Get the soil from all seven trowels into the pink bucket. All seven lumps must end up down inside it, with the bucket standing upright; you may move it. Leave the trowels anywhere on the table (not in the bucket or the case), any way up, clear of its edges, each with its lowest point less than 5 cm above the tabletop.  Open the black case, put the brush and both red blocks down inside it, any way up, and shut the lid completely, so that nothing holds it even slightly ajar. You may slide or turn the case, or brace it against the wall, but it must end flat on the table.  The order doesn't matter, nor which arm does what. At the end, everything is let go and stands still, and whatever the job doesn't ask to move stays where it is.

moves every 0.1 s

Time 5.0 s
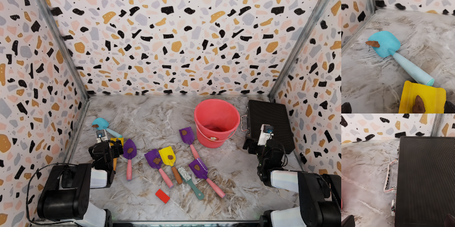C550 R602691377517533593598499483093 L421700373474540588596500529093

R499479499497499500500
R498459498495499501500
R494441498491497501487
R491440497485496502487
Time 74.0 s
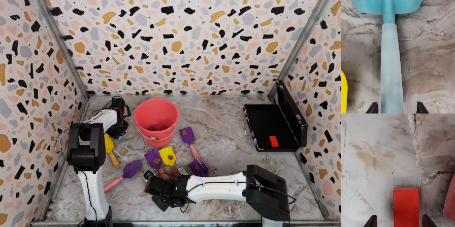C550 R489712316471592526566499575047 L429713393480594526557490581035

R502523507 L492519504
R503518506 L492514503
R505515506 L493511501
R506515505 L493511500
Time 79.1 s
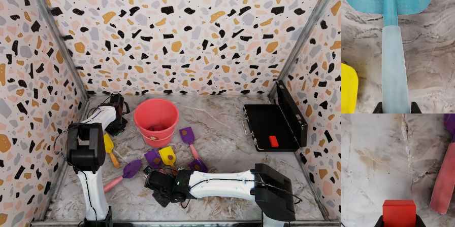C550 R489705317471592527566499575028 L428708393479595524558492581024

L496488503503500501490
L496490503
L496493502
L496494502
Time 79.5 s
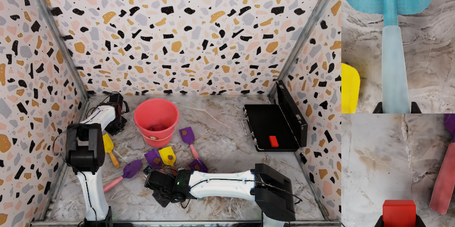C550 R489705317471592527566499575028 L427706393479594525558491581024

L497495502
L498495502
L498495501
L498496501
L498496501
R512500507500501499490 L498496501
R525499514499503498490 L498496501
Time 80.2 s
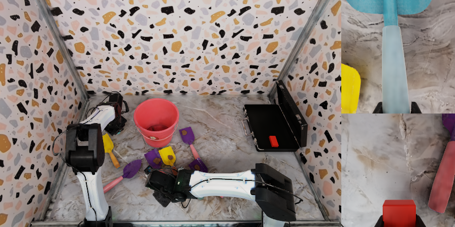C550 R492705318472592527566498575028 L427706394479594526558491581023

R535497520499505498490 L498496501
R537495521498506498490 L499496501
R531496515498504498490 L499496501
R531498514498503497490 L498496501
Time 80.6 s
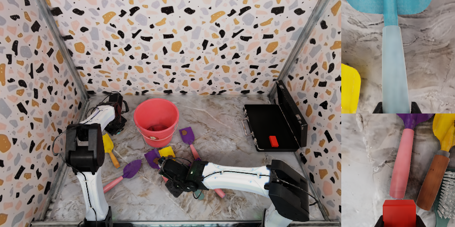C550 R503703325476593528572498570028 L427706394479594526558491581023

R533499514498503497490 L498497501
R535499515498504497490 L499497501
R536498517498504497490 L499497501
R535498517498504498490 L498497501
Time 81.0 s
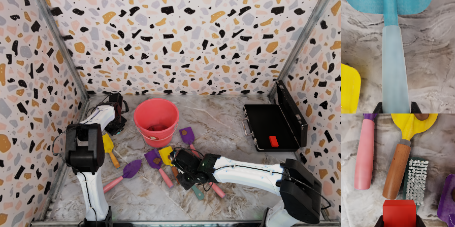C550 R514702332480594529576496565028 L427706394479594526558491581023

R535499517498504497490 L499497501
R536499517498504497490 L503492495500500499490
R536499517498504498490 L507486490499500498490
R536499517498504498490 L510482485498500496490
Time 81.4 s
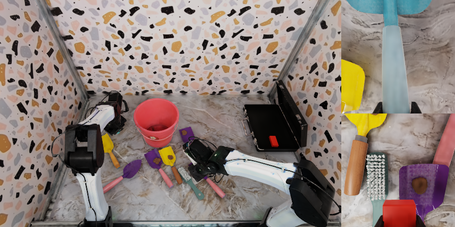C550 R527701339484594530581495558028 L427704393479594526558491581023

R536499517498504498490 L515479483498500494490
R535499517499503498490 L518478482497500493490
R535499517499503498490 L520478482497499492490
R535499517499504498490 L523476482498499491490
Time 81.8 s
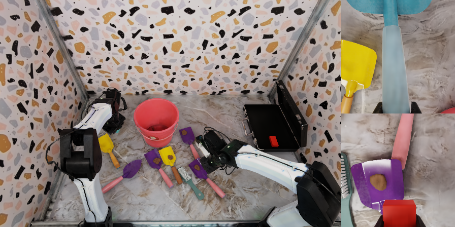C550 R542700347489594531586494550028 L429695388483595525557489581023

R535499518499504499490 L526475482498499491490
R535500518499504499490 L526475481498499491490
R522501511 L520484487498499493490
R521500511499501499490 L521485486498499493490
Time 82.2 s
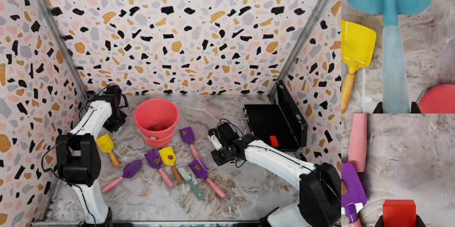C550 R553699353493594533590492543028 L434687385488596526557485581023

R523500513500502499490 L522483486498499492490
R531499518500504500490 L526478485499499491490
R523498514 L522481488499499493490
R522498515501502500490 L523481488500499493490
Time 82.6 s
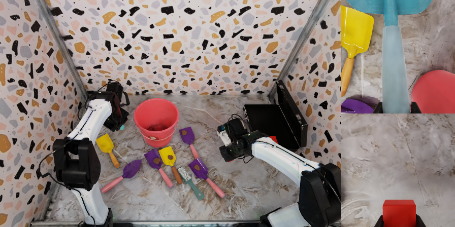C550 R564699358496594533592491537029 L440680381493596526556482581023

R523497518501502500490 L525482488499499493490
R529496523502504500490 L528480486499499492490
R521496520502503500490 L523484489499499493490
R519496522502502500490 L524483489499498493490
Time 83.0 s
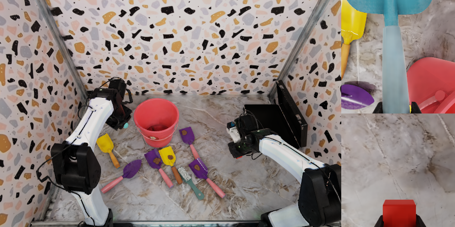C550 R574698362499594534595490531029 L445673379498596528555478580023

R522498525502503501490 L526483489499498493490
R531498529502505501490 L532481488499499492490
R523498524502503501490 L526486490499499493490
R520498524503502501490 L527486490499498493490
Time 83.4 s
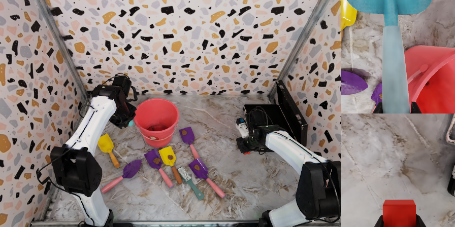C550 R584698367502594535596489524029 L452667377502596529554474580023

R522498525503502501490 L530485490499498493490
R529499529503504501490 L537483490500498492490
R523499526503503501490 L531488492499498493490
R521498526504503501490 L531490492499498493490
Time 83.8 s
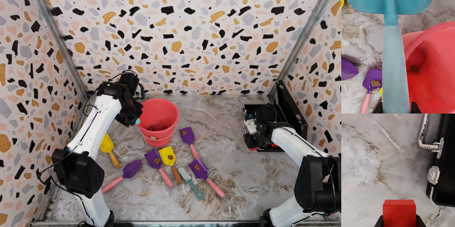C550 R594698371505593536598488518029 L461661375506595532553470579023

R523498528505503501490 L533489493499498493490
R530499532505504501490 L539487493499498493490
R525499528505503501490 L534492495499498494490
R524501529505503501490 L535498496497498494490
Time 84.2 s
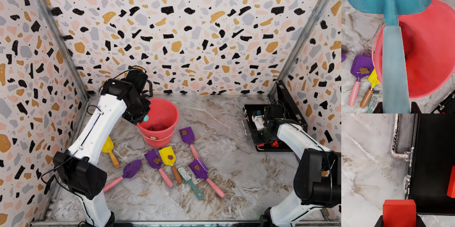C550 R604697377508592538599487510029 L471653373512592536552463577023

R525502530506503501490 L536504498495498494490
R530504535507504501490 L542502500496498493490
R525503530507503501490 L536506501496498494490
R521509527506502501490 L538509502495498493490
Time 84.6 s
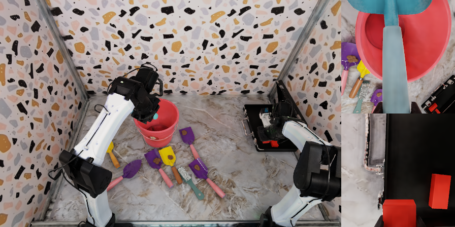C550 R614699382511591541599486504029 L481650372517591538549459577023

R518515525505502501490 L542510504494497491490
R518519525505502501490 L547509507495497490490
R515526520503502501490 L550514510493496486490
R510528516502501501490 L551519512490496483490
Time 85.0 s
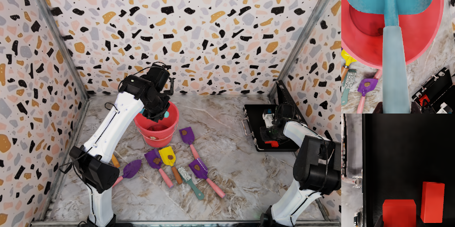C550 R620705386513590541599486500029 L493649373525590537543456578023

R503525513 L542519514491496485490
R498529505499499502490 L536525519488495483490
R496532499497499503490 L531530523485494481490
R496529499497499503490 L524535526482494479490
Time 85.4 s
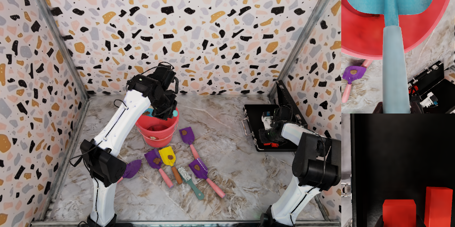C550 R620711386512591540599487500029 L501653378536588530533458584023

R497524501498499503490 L516538529481493478490
R497516504 L512531521484495483490
R497514505 L512526517485497482490
R497515505 L514526514484499481490
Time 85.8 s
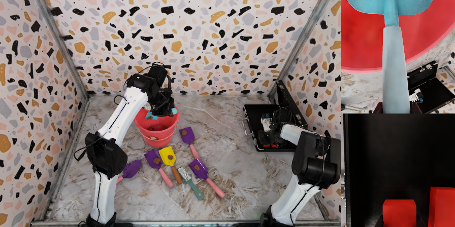C550 R620713386512591540599487500029 L501659384546586523522464591023

R496516503 L513525513485500483490
R496515503 L510524514484500481490
R496513502 L511520512485501480490
R496512503 L512514509487502481490
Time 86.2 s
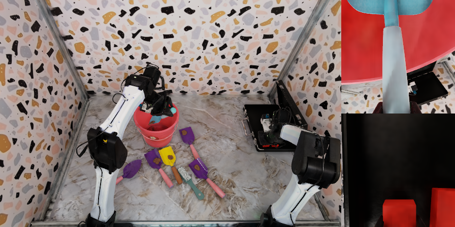C550 R620714386512591540599487500029 L500664389559580514515473595023

R496512503499499502516 L512510508487503479490
R496512503499499502516 L513508507487504476490
R496512503499499502514 L510510505486503477490
R496512502 L507513503487503480490
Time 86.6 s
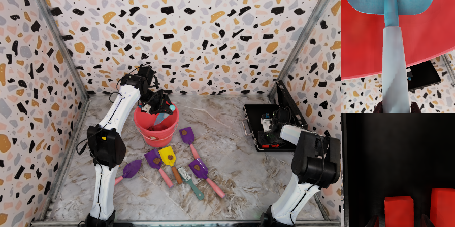C550 R620714386512591540599487500043 L500663391571570509512477597023

R496513502 L506517501486503483490
R496511502 L508519499487503488490
R496508502 L509519499489502491490
R496507502 L509517498491502493490
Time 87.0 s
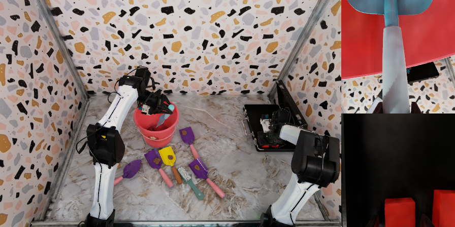C550 R620715386512591540599487500043 L500664392577564504510481598023

R497508502 L508514498492502494490
R497508502 L507514498493502495490
R497507502 L507513499493502495490
R497507502 L507514499493501495490
R497507502 L507514499493501495490
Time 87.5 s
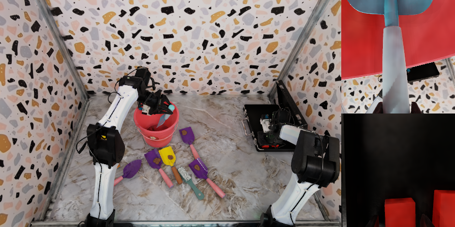C550 R620715386512591540599487500043 L500664392577563504510481598023

R496507502 L507514499493501495490
R496507502 L507513498493502495490
R497506501 L506512498493502495490
R498504502 L506512498493501495490
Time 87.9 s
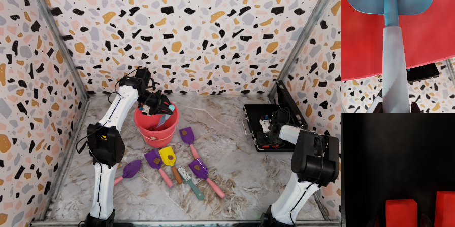C550 R620716386511591539599488500043 L500664392578563504510481598023

R498504502 L506512498492501495490
R497504502 L506512498492501495490
R498504502 L506512498493502495490
R498504501 L506512498493501495490
R498504501 L506512498493501496490
R497504501 L506513498492501496490
R498504501 L506512498493501495490
R498504501 L506512498493501496490
R497504501 L506512498493501496490
R497504501 L506512498493501496490
R498504501 L506512498493501496490
R498504501 L506512498493501496490
R498504501 L505512498493501496490
R497504501 L504512499494501497490
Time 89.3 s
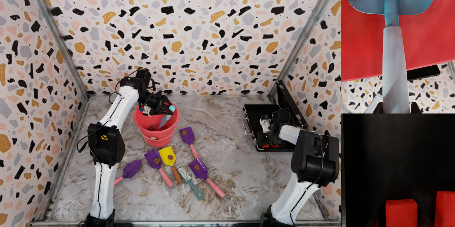C550 R620716386511591540599488500043 L501666392579561502511484598023

R498504501 L503509499495501498490
R498504501 L502505499497500499490
R498504501 L501503499
R498504501 L501502499
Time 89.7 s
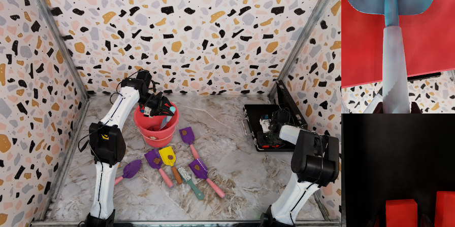C550 R620716386511591540599488500043 L502667392580560500511486598023

R498504501 L501502499
R498504501 L501502499
R498503501 L501502499
R498503500 L501502499
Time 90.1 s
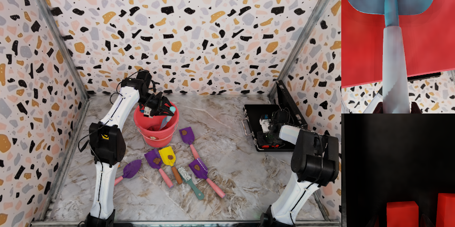C550 R620716387511591540599488500043 L502667392580560500510486598023

R499503499 L501502499
R500503499 L501502499
R500503499 L501502499
R499503499
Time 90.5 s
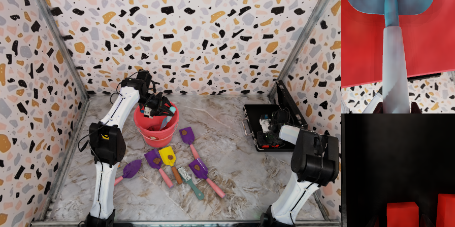C550 R620716387510591540599488500043 L502667391580560500510487599023

R499503499
R500503498
R500503498
R500503498 L498495498505501504490
R499503498 L496488496510501508490
R499503499 L492479491516501512490
R499503499 L489468486520502515490
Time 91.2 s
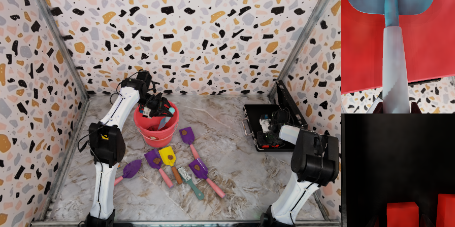C550 R620716387510591540599488500043 L501669391577563501510486598023

R500503498 L487454482525503517490
R500503498 L486446481528504518490
R500503498 L482449481528505520490
R499503499 L478453482528505521490
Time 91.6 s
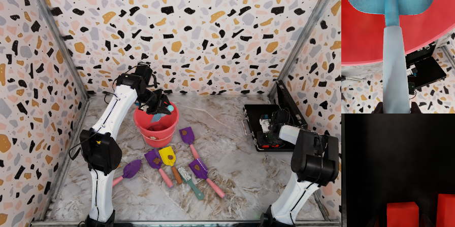C550 R620716387510591540599488500043 L498658386568572512517468593023

R499503499 L472459486528505522490
R499503499 L467461487527506523490
R500503498 L459468491526506523490
R500503498 L453474495524506523490
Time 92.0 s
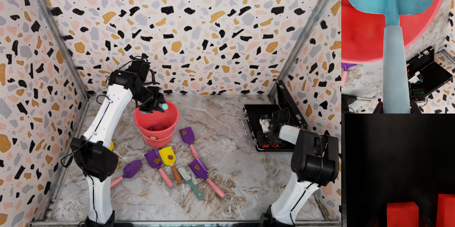C550 R620716387510591540599488500043 L491649382554580525531453582023

R500503498 L449486499520505523490
R500503498 L445497503516503522490
R499503499 L451502505512502519490
R499502499 L454506507510501518490
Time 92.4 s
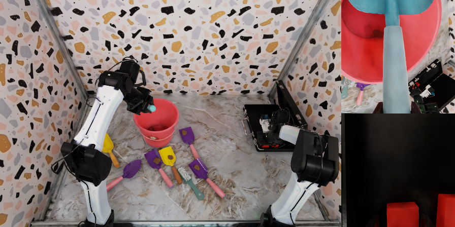C550 R620716387510591540599488500043 L477651383541586531541452578023

R499503499 L456505509511502517490
R500503498 L454505509511501517490
R500502498 L453505511511501517490
R500502498 L454505513511500517490
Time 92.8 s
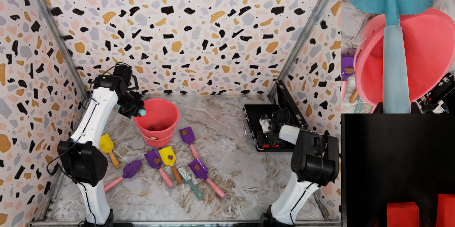C550 R620716387510591540599488500043 L467659384532590530546457578023

R500502499 L456506513510500517490
R500503499 L457508514509500517490
R500502499 L457509514509500517490
R500503499 L461507514508500516490
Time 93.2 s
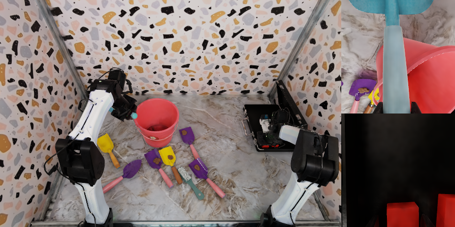C550 R620716387510591540599488500043 L455668387521593530550463578023

R498497493497500501500 L462510515508500517490
R496491489495500502500 L461511517508500518490
R495489487494500502500 L466511516507500516490
R493480485494499502500 L465514517506499517490
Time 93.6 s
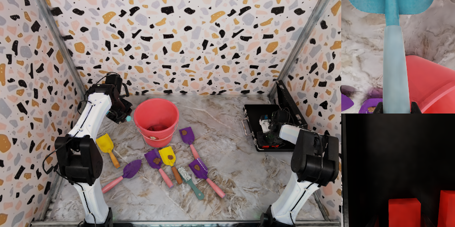C550 R619716385509592537599490501043 L447674389511594532553467578023

R492470485496499502500 L464519519505499517490
R493466488 L467521518504499517490
R487459493502498501500 L466526518503498517490
R481456498506498501500 L466528518503498518490
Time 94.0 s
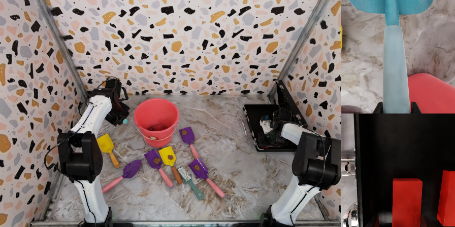C550 R617712380507594532600492502043 L440684392502595532555473579023

R480459501507497500500 L469522517504498516490
R471464497507496501500 L470523518504498516490
R462473490505495503500 L471523519505499516490
R462479486503496504500 L473521518505499516490
